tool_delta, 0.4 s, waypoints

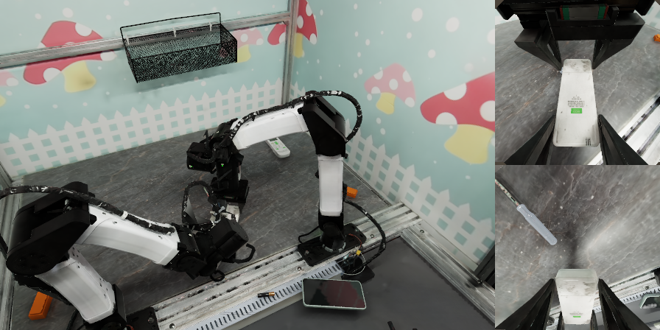R -56 677 643, 1 100 1, 99 -1 -16, 60. L -72 684 542, 12 58 81, 99 2 -16, 54. Camera 759, -1 63 78, 100 1 0

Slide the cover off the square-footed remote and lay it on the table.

R500500500500500500486 L500500500500500500460
